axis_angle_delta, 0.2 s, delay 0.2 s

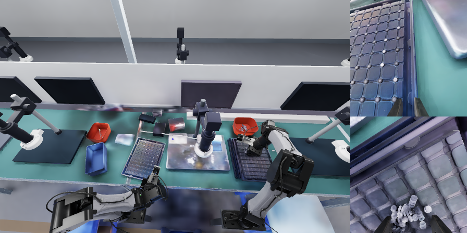R 348 -404 68, 7 12 -99, 87 -49 0, 45. L 190 174 23, 80 -3 -59, -20 -95 -22, 15. Camera -44 27 890, 62 4 -78, 5 -100 -1

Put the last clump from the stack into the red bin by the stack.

right position: -0.2 0.1 1.0; rotation: 0.36 0.93 0.01 0.6; gripper: 0.0
left position: 0.0 0.0 0.0; rotation: 0.81 0.41 -0.42 0.1; gripper: 0.0
